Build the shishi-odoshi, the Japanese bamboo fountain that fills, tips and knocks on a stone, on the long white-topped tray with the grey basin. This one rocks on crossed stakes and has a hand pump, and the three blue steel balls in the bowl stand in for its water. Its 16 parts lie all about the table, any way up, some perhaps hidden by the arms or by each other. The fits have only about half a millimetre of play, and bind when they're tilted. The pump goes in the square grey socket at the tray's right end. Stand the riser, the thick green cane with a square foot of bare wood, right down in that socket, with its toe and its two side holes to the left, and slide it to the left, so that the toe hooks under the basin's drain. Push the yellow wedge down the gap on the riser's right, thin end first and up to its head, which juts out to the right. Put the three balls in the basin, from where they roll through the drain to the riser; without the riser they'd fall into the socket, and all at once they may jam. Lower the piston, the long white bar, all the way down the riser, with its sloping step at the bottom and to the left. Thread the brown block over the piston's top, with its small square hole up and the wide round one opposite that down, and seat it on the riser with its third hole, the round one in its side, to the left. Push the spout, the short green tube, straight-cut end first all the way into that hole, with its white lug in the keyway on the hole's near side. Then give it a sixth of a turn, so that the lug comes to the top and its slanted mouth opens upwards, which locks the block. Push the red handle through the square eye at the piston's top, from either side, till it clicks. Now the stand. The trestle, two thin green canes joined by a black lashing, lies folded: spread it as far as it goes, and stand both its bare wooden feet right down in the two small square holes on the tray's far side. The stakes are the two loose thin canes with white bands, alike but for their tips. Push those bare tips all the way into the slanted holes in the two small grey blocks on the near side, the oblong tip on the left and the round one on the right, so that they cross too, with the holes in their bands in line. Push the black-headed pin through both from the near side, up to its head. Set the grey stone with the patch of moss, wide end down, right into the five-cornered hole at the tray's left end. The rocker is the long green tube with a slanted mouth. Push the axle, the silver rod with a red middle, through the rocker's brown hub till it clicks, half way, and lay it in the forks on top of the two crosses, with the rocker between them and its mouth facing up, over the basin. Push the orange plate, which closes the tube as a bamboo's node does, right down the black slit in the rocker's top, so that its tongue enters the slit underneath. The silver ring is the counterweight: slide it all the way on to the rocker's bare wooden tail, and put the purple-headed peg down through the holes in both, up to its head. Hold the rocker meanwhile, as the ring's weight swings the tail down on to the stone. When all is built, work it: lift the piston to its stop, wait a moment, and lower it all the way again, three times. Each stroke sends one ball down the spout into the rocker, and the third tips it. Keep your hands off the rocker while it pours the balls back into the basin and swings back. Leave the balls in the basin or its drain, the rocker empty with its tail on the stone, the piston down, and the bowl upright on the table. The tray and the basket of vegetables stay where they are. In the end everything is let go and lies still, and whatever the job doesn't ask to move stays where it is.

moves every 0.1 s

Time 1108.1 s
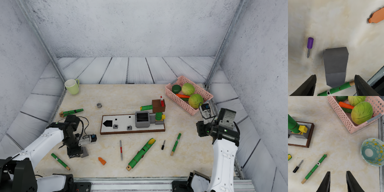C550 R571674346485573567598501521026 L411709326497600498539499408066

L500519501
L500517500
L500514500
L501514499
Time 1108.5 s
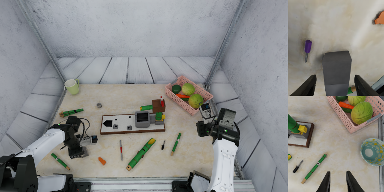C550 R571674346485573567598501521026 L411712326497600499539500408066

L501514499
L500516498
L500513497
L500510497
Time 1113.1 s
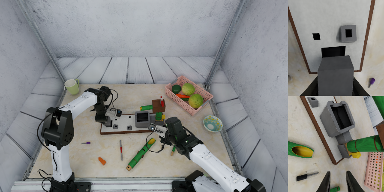C550 R524689348466569564535446577026 L440706372498600498501498400046

R468501512516490492500 L508508507501503500490
R468502511515490493500 L507506507502502500490
R466504510515490493500 L506506505
R465501512517491494500 L505503503
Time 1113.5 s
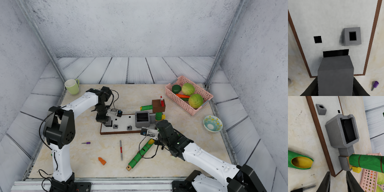C550 R513692349464566566520436575026 L440708373498600498501498400046

R463501511517491494500 L505501502
R461502511518492495500 L505501501
R460500512519494495500 L504500500
R457500512520494496500 L504500500
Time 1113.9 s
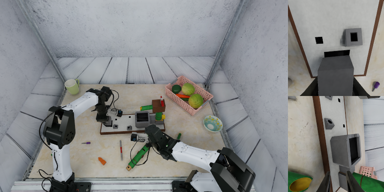C550 R502696349461562569507428569026 L440708373498600499501499400046

R456499512520495496500 L504500500
R456496514520496498500 L502500501
R453492514521497499500
R463484515518499502500
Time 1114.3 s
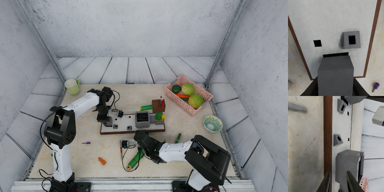C550 R490704350461557572493420559026 L442708373498600499499499400046

R461482514518500503500 L500499502
R463484513517501502500 L499498502
R461490511515500501500 L499498502
R467493509513500501500 L500498502
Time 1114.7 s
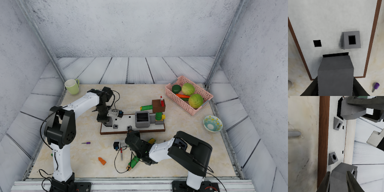C550 R477704352460548578489413548026 L442709373498600499499499400046

R479490509511501502500 L500498502
R482489508510502502500 L500498502
R483490506509502502500
R482492506508502502500
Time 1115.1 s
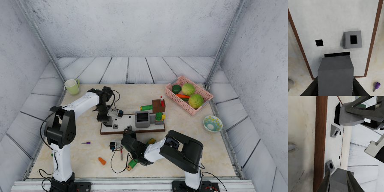C550 R472704353460542581488410541026 L442708373498600499499499400046

R484494505507501502500
R486494505506501502500
R487494504506501502500
R486494504505501501500
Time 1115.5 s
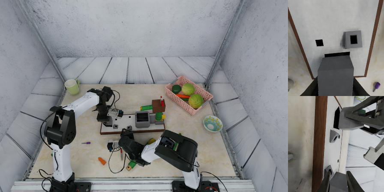C550 R469704354460540583488408538026 L442708373498600499499499400046

R486495503505501501500
R490495503504501502500
R493495502504502502500
R496495502503502502500
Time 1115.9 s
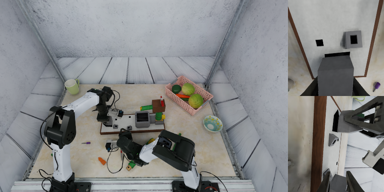C550 R467704354460539583487408537026 L442708373498600500499499400046

R496495502503501502500
R495496502503501502500
R495496502503501502500
R496496502
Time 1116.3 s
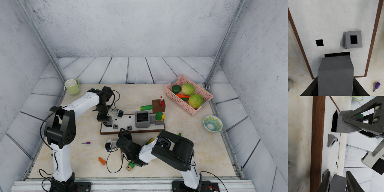C550 R467704354461537584488407536026 L442708373498600499499499400046

R497496501
R499497501
hold
hold
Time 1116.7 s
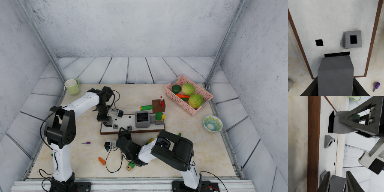C550 R466703355461535585490406534026 L442708373497600499499499400046

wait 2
L499503499
L497506498
L497506498
L497506498
L498505498
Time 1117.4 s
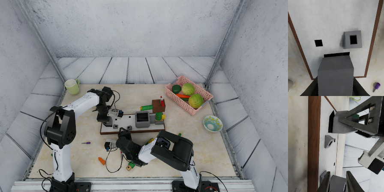C550 R466703355461535585490406534026 L441709373497600499499499400046

L498504499
L499503499
L499502500
L500502500
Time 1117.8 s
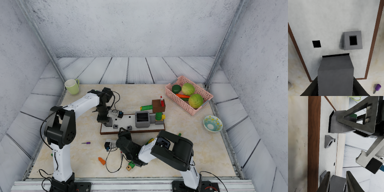C550 R466703355461535585490406534026 L441710373497600499499499400046

L500503500
L500504500
L500504500
L500504500
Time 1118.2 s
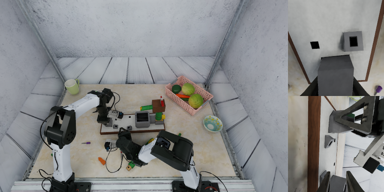C550 R466703355461535585490406534026 L441711373497600499499499400046

L500502501
hold
hold
L500502500
L500502500
L500502499499500500490
L500502500
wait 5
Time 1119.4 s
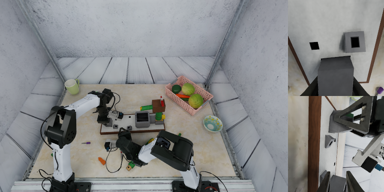C550 R466703355461535585489407534026 L441712373497600499499499400046

hold
L501497499
L501497499
L500497499
L500497499
L500497499
L501497499
L500500499
L500504499
L500507499
L500510499499500501490
L499513497
L498515496498500501490
L498516495497500501490
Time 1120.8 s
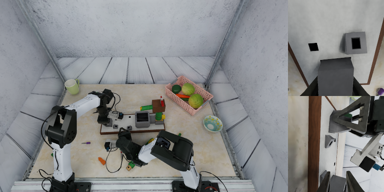C550 R466703355461535585489407534026 L441713373497600499499499400046

L498516494497500502490
L498514494497500502490
L498512494497500502490
L499507497499500501490
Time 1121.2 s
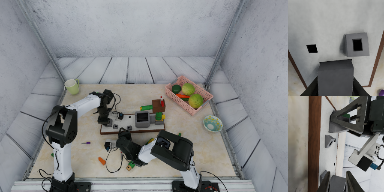C550 R466703355461535585489407534026 L441714373497600498499498400046

L500502499501500500490
L500502499
L500502499
L500502499
L500502499
L500502499
L500502499
L500502499
L500502499
L500502499
L499502500
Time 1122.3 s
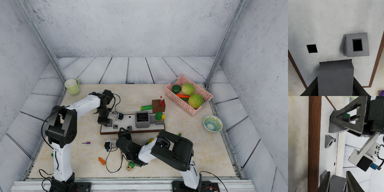C550 R466703355461535585489407534026 L441714373497600499499499400046

L499502500
L499502500
L500502499
L500502500499500501514
L500502500499500501514
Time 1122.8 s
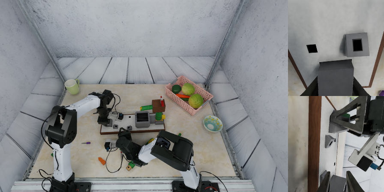C550 R466703355461535585489407534026 L441714373497600499499499400052

L499502500499500501513
hold
L499502500
hold
hold
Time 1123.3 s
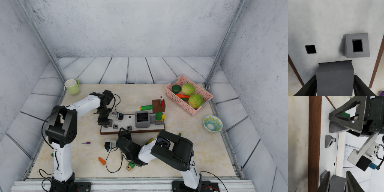C550 R466703355461535585489407534026 L441715373497600499499499400058

hold
hold
hold
L500490501
L500481501
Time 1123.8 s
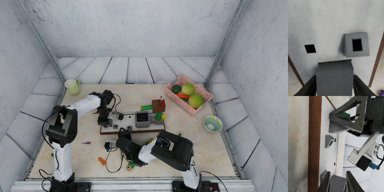C550 R466703355461535585489407534026 L441714373496600498499498400058

L501469501501500499500
L501462501
L499462500502500499500
L496463500503500499500
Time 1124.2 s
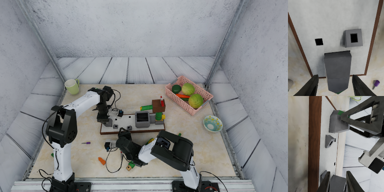C550 R466703355461535585489407534026 L441707374496600497499497400058

L486467505505498500500
L476468510507496502500
L465471519510494503500
L459475523511493504500
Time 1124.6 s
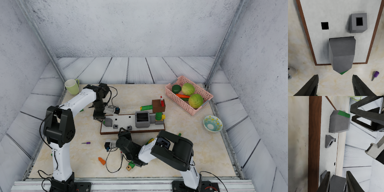C550 R466703355461535585489407534026 L434703376492600499504499400058

L462478523511494505500
L463483524512495505500
L464487527513495506500
L463492528513495506500
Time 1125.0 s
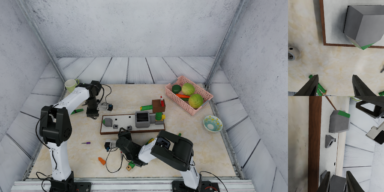C550 R466703355461535585489407534026 L423702381487599502510504401058

L460495530513494507500
L460499530512494507500
L460503530511495508500
L461507529509495508500
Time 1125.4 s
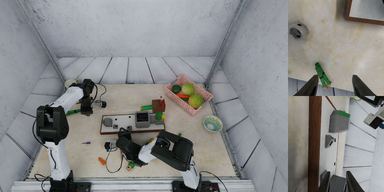C550 R466703355461535585489407534026 L409703388478597510517514402058

L464507528508496508500
L468503527509496507500
L474499525509497506500
L482496520508498504500
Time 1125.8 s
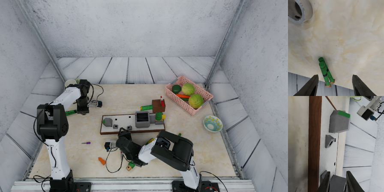C550 R466703355461535585489407534026 L400707393472595511520517404058

L485496519508499503500
L487496517507499503500
L487497516506498503500
L487497515506498502500
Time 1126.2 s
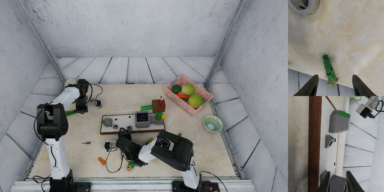C550 R466703355461535585489407534026 L397707395469594513521520404058

L488497514506498502500
L488497514506499502500
L488497514505499502500
L490497513505499502500
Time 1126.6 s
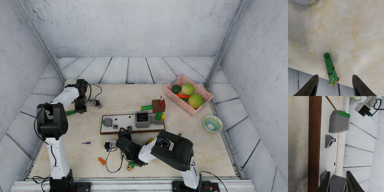C550 R466703355461535585489407534026 L394708396468594513522521405058

L492496512505499502500
L495494510505499501500
L496494509505500501500
L496494509505500500500
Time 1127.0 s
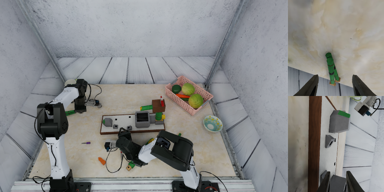C550 R466703355461535585489407534026 L393709397467593513522522405058

L496494509505500500500
L497495507504500500500
L498495505
L500496503
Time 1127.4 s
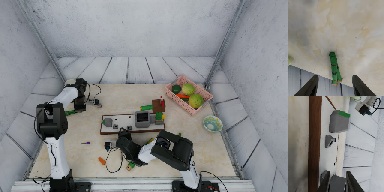C550 R466703355461535585489407534026 L392708398466593516522524406058

L500496502
L500496501
L500497500
L501497500
L500497500
L500497500
L500497500
L500497500
L500497500
L500497500
L500497500
L499501501501500500476
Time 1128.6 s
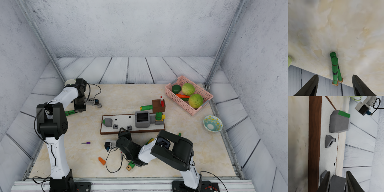C550 R466703355461535585489407534026 L392708399466593516522525406053

L498504503501500500476
L496511504501500499487
L495516504
L496517502
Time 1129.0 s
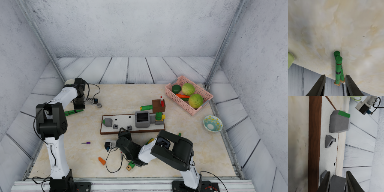C550 R466703355461535585489407534026 L391708400466592519523527406035

L497522500
L499526498497501499500
L500528497496501499500
L499530497495500499500
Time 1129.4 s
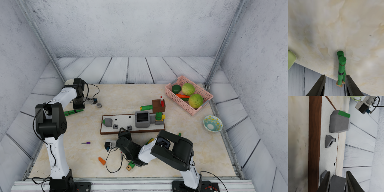C550 R466703355461535585489407534026 L389708402466591521523530407035

L500529497495500499500
L500532496495500499500
L499533496495501499500
L500531496495501499500
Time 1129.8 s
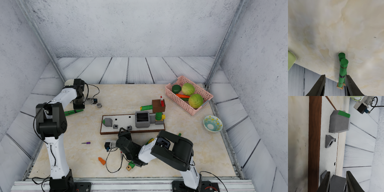C550 R466703355461535585489407534026 L388710403466591522523531408035

L500530495494501499500
L501528494494500499500
L502527493494500499500
L502525493494500499500
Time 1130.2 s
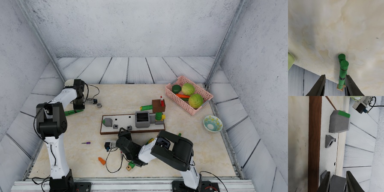C550 R466703355461535585489407534026 L388711403466591522522530407035

L502525493494500499500
L502522493495500499500
L502515495496500499500
L502506498
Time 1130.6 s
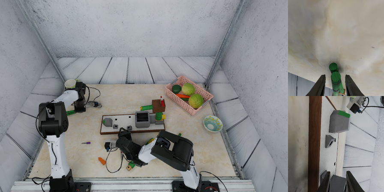C550 R466703355461535585489407534026 L388717401466593517523525406035

hold
L501497501
L501497501
L501497501
L500497501
L500497501
L500497502
L500497502
L500497502
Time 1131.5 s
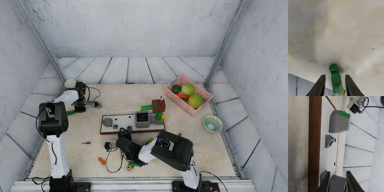C550 R466703355461535585489407534026 L388717401466593517523525406035

L500498501
hold
hold
L500499501501500500465
L500499501501500500465
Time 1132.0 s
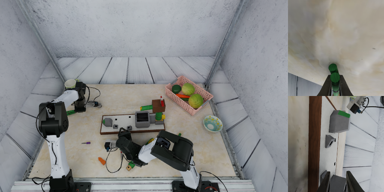C550 R466703355461535585489407534026 L388717401466593517523525406013

L500499500501500500487
L500499499500500500488
L500500499500500500488
L500500499500500500488
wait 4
R508494494500503504509 L501490499
R516489487501505507509 L502481498
R526480480501508514505 L509468494501503496490
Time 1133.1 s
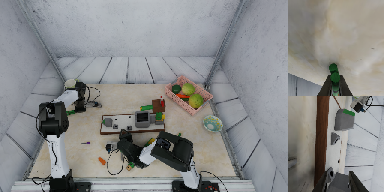C550 R469706351462537584489407536034 L389717401467593516523524406013

R531465478503512521500 L516455491502505493490
R526455485504513525500 L524449488503507489490
R520455490504512526500 L530452484503509487490
R517462495503511524500 L534463481501510487490
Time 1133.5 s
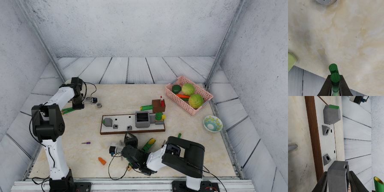C550 R476698345462529588508407535034 L394703398477595522522527406013

R515467497502509523500 L538472476499512486490
R512468498501508523500 L540476474498513485490
R510466498501507523500 L540475474499513484490
R508465498500506523500 L540472475500513484490
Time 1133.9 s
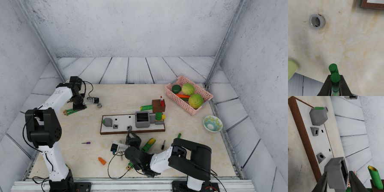C550 R478691343462523590526410534034 L404696391492597523516524404013

R508466498500506523500 L540470475501514484490
R509468498500505523500 L541471476501514484490
R509470497500505522500 L541472475500514483490
R510470497500505523500 L542473474500514483490
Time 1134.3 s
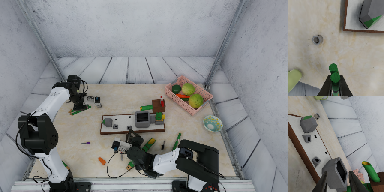C550 R479685342461517591542416534034 L414687385509596525510524403013

R509469497500504523500 L541474473500514483490
R509468497499504523500 L541473473500515483490
R509468497499504523500 L542471473501515483490
R509469497499504523500 L540472474500515484490
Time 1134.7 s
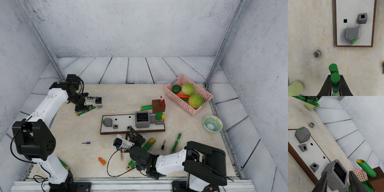C550 R480678341460511591558426534034 L425679378526594524502525403013

R510471497499504522500 L541471473501515483490
R510471497499504523500 L541471473501515483490
R510471497499503522500 L539471474501515483490
R510470497499503523500 L540470473501515483490
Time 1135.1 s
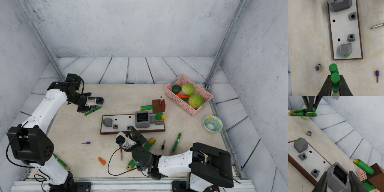C550 R481672340460506592570438534034 L435671372541588522494526404013

R511470497498503523500 L540470472500516482490
R511472496498503522500 L538470474501515483490
R511471496498502522500 L538468473501515482490
R511471496498502523500 L539465473502516482490
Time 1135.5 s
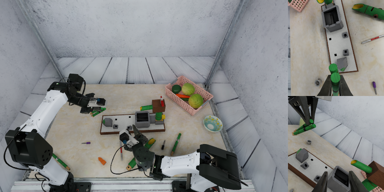C550 R483665338460500592581453535034 L445665365556582516486528405013

R510473497498502521500 L537465475503515483490
R510473497498502522500 L538463475503516482490
R510472497498502522500 L538461475503516481490
R509472497498502521500 L534463477503515483490
